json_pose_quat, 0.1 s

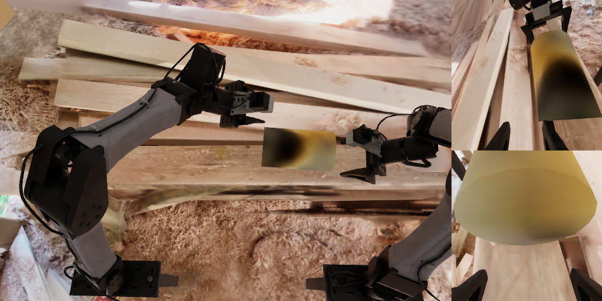R 304 -275 26, 11 78 -62, 99 -14 0, 91. L 365 -47 152, 9 -82 -56, -93 14 -35, 37. Camera -8 -5 763, 41 6 -91, 2 -100 -5
{"right": {"position": [0.304, -0.275, 0.026], "rotation": [0.286, -0.681, -0.589, -0.328], "gripper": 0.091}, "left": {"position": [0.365, -0.047, 0.152], "rotation": [0.231, 0.515, -0.718, 0.408], "gripper": 0.037}}

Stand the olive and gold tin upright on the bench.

{"right": {"position": [0.296, -0.285, 0.036], "rotation": [0.271, -0.690, -0.599, -0.304], "gripper": 0.092}, "left": {"position": [0.361, -0.046, 0.165], "rotation": [0.224, 0.504, -0.717, 0.426], "gripper": 0.036}}
